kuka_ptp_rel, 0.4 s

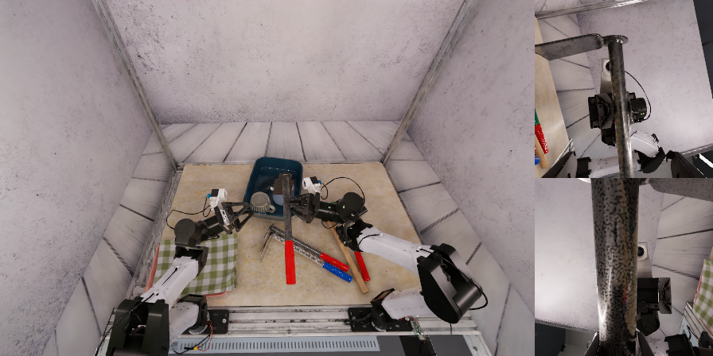R joints 32 81 43 50 -48 92, 272 3 309, 19 97 14, 14 11 -98, 22. L joints -7 62 23 59 59 -98, 255 132 297, 38 -91 18, -22 10 97, 70. Camera -138 70 896, 66 0 -75, -1 -100 -1

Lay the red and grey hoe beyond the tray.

R: PTP_REL {A1 0.01, A2 0.32, A3 0.14, A4 0.26, A5 -0.09, A6 -0.04}
R: GRIP(0.0)
L: PTP_REL {A1 -8.59, A2 0.27, A3 0.08, A4 0.33, A5 0.24, A6 -0.18}
L: GRIP(70.2)
